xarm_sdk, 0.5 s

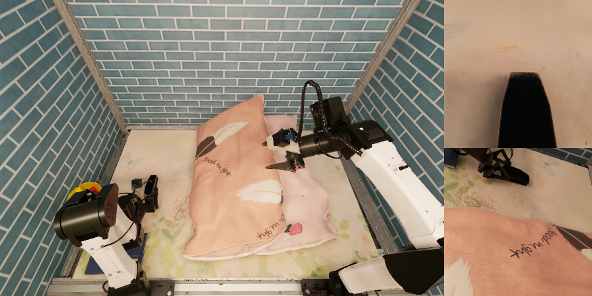R 302 -82 339, 17 81 -56, 94 4 34, 70. L 350 359 32, 92 -2 -39, -2 -100 2, 69. Camera -57 59 801, 64 -1 -77, -1 -100 1
right.set_servo_cartesian([302.5, -81.6, 339.0, 148.5, -49.2, 117.5])
right.set_gripper_position(621)
left.set_servo_cartesian([350.4, 358.5, 32.4, 177.8, -66.9, 0.9])
left.set_gripper_position(614)

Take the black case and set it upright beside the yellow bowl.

right.set_servo_cartesian([301.4, -81.6, 335.5, 149.2, -49.5, 117.1])
right.set_gripper_position(623)
left.set_servo_cartesian([315.6, 360.0, 94.8, 177.4, -66.6, 2.2])
left.set_gripper_position(620)
